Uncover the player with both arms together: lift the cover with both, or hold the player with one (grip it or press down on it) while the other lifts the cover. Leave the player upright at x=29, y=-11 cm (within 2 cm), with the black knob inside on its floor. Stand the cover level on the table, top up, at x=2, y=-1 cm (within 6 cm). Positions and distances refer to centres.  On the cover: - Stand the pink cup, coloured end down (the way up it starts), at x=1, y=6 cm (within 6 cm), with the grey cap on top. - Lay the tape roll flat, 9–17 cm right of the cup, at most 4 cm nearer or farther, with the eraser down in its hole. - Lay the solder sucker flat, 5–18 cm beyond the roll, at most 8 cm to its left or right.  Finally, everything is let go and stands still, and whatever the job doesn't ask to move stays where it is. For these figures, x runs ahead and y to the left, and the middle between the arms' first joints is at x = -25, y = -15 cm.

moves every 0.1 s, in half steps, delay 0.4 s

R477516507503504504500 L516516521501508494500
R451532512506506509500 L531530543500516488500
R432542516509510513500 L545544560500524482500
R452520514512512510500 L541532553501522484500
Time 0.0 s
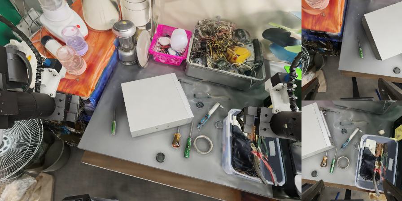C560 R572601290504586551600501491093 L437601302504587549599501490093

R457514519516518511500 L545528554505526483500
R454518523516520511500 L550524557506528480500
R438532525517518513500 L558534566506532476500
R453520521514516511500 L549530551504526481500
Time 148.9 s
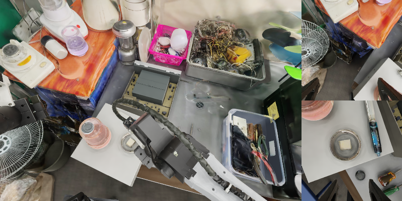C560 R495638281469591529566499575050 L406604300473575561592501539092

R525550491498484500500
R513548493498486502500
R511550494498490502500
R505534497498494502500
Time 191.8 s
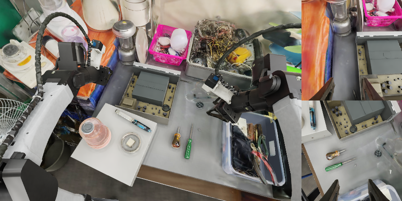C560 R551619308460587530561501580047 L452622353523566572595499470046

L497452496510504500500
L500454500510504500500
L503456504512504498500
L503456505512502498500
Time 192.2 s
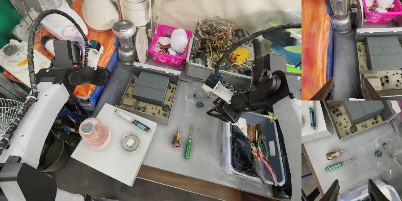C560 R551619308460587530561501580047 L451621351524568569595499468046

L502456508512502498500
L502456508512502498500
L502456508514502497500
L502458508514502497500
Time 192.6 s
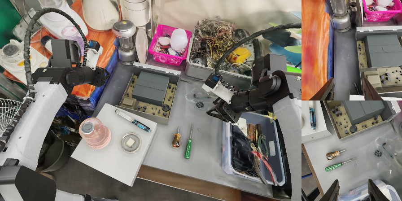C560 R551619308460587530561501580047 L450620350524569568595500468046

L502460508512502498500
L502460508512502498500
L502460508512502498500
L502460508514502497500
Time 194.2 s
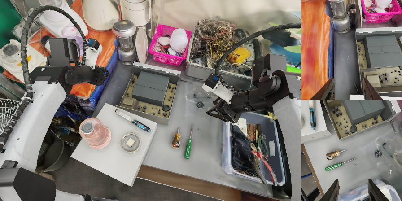C560 R551619308460587530561501580047 L450618350524568569594500467046

L501478506508500498500
L501478506508500498500
L501478506508500498500
R481518498505512503460 L520492527515498493500
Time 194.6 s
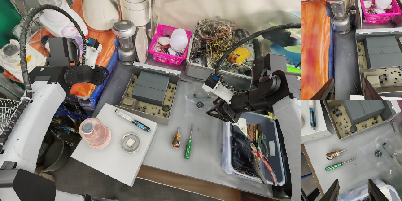C560 R551619308460587530561501580047 L450618350524568570594500467046

R464538495509524506460 L538504548522494489500
R460536496512526508478 L541512551522494487500
R463528509522534506500 L552530557522492486500
R466526525528542507500 L552538567524490485500
R472528524524538506500 L543544565520488486500
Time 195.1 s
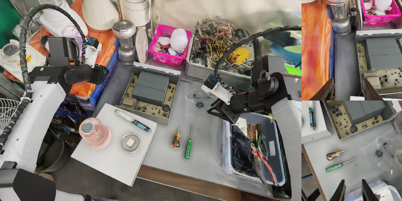C560 R550622307460587530562502578016 L451617351524565572595501468046

R471526528526542507500 L546554568518488486500
R470526534530546508500 L547554572521486484500
R473524530526542507500 L541544563520486486500
R472518532528544509500 L545548564520486486500
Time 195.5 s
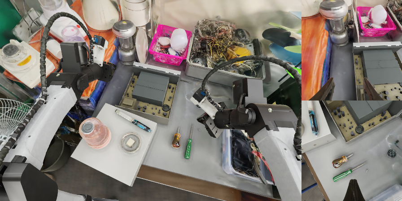C560 R541631301460584537571503570002 L458618358527555579595499469046

R473516538533550510500 L548548568521486484500
R476516531528544509500 L540544559520486486500
R474518534531548510500 L543552561518488486500
R470516543533550512500 L541550563520488486500
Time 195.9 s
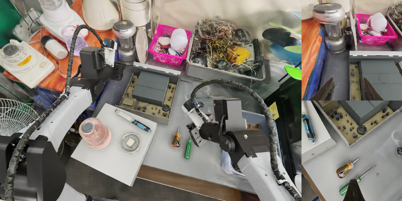C560 R534639300464580547581502559002 L465624366527546585596495472046

R463526540533546510500 L540548570518488486500
R466522545531544510500 L538540570514490489500
R485504550526536509500 L525516554513492491500
R488502551524530508500 L520506547511494494500
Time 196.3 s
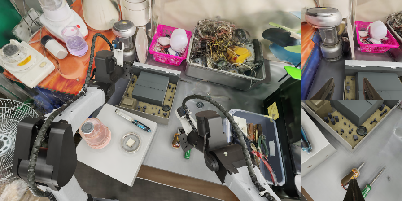C560 R527648299470576557589500546002 L472630375526537589597492475046

R489498549522522508500 L516510542509494494500
R484508544517516505500 L516522542505496497500
R491504534515514503500 L516534527
R492498532515512503500 L514538522
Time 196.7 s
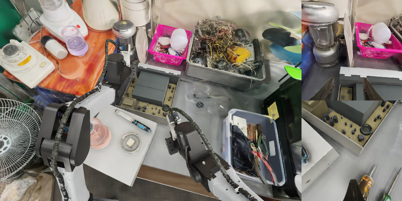C560 R520655300477572565594499534002 L477636383525532591597490477046

R491496528515510503500 L514534522
R493500528513508502500 L517530523
R494504524510508500500 L516534521
R494504524510508500500 L516538517
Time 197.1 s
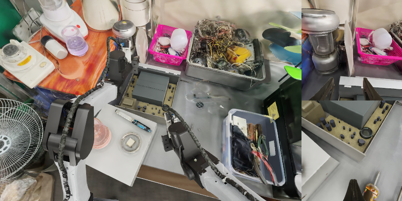C560 R517659303479570568595500530002 L478635388524528593597489478046

R494502524511508502500 L516540517
R494502524511508502500 L514540518
R498496523511508502500 L513540514494498499500
R500492520510508500500 L512540510494498499500
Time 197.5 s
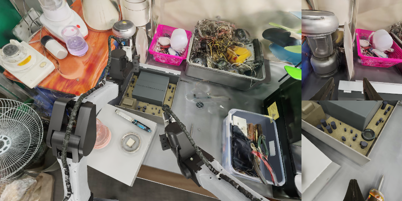C560 R515660305479569569596500529002 L479635391524527593597489478046

R503490518510508500500 L511538506494498499500
R503490518510508500500 L511540504494498499500
R503490518510508500500 L511542504494498499500
R503490516508508500500 L511542504494498499500
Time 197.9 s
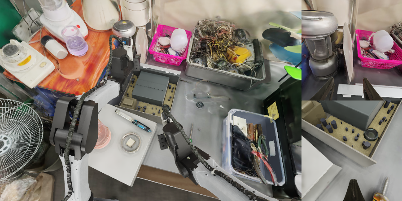C560 R514662306479569570596500529002 L479635393524526593597489478046

R503490516508508500500 L511540504494498499500
R505492515508506500500 L511540504494498499500
R505490515508506500500 L511540504494498499500
R505490515508506500500 L511540504494498499500
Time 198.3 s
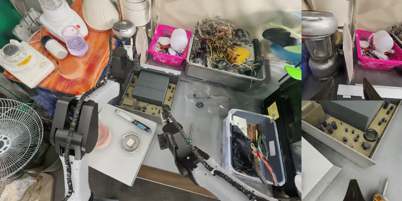C560 R514662306479568570596500529002 L479635393524526593597489478046

R505490515508506500500 L511540504494498499500
R505490515508506500500 L509536502494498499500
R505490515508506500500 L504520501
R505492515508506498500
R504496511506506499500 L496494503
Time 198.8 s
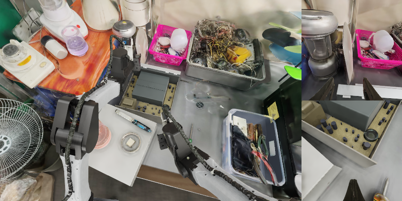C560 R514662306479568570596500529002 L480637393524527593597489478046

R504498507 L498494502
R503498505 L498494502
R501498504 L498496502
hold
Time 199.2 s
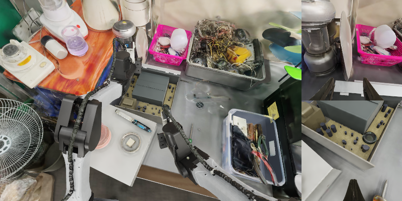C560 R514661307480566572596500527002 L481641393524530592597488479046

hold
hold
hold
R502498512 L499502506
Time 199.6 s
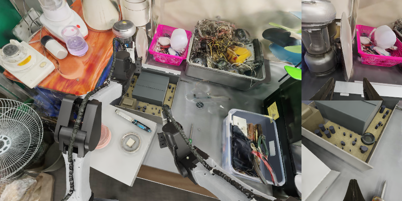C560 R514661308481566573596499526002 L481641393524529593597488479046

R504498522 L500506512
R508496529 L499512516
R505490536 L500518518
R503484534 L497520517
R498484529505494503500 L497518517498502498500
R496486523503494504500 L497516517
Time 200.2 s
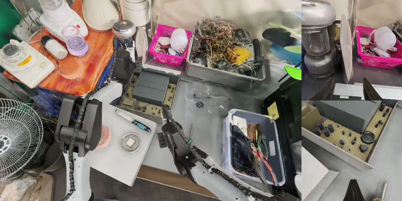C560 R515663308482567572597498526002 L481640394524528593597488479046

R496488521503494504500 L497516517
R496486519502494502500 L500516510
R496488519 L498518511
R496486521 L498518511
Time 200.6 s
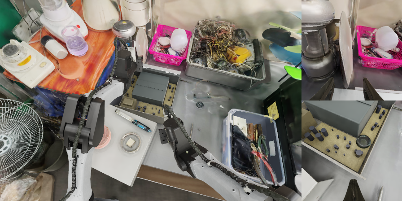C560 R516663312483566573597498524002 L482642397524528593597488479046

R498486521 L498516511
R500482520 L497516505
R502480520 L496514501
R504480520505500503500 L496510501
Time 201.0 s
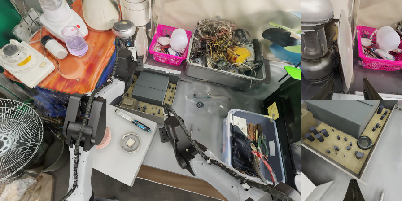C560 R516663313482567572597499526002 L482643399524528593597488479046

R502480520507500503500 L494510501
R504480520507500503500 L496508501
R504480520506502501500 L496510499
R504480520506502501500 L496510499
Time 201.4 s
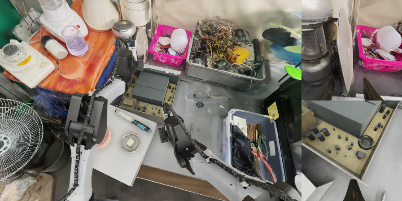C560 R515664313481568571596499527002 L483644400524528593597488479046

R504480520506502501500 L496510499
R504480520506502501500 L496510499
R504480520506502501500 L496510499
R504480520506502501500 L494510499
R502480518507502503500 L494510501
R501482514507500503500 L494508501
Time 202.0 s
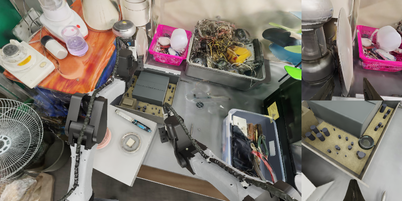C560 R515664313480568571596500527002 L483644400524528593597488479046

R498484513507500503500 L494508501
R498484511507500503500 L496504501
R498484511507500503500 L496502501
R498484511507500503500 L496502501
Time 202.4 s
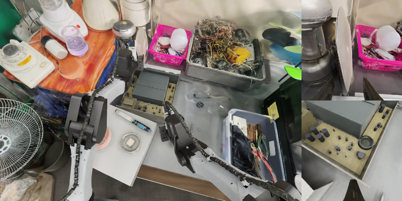C560 R516663314481568571596499527001 L483645400525528593597487478046

R498486511507500503500 L496502501
R498484511507500503500 L496502501
R498484511507500503500 L496502501
R498484511507500503500 L496502501
R498484511507500503500
R498484511507500503500
R498486511507500503500
R498486511507500503500
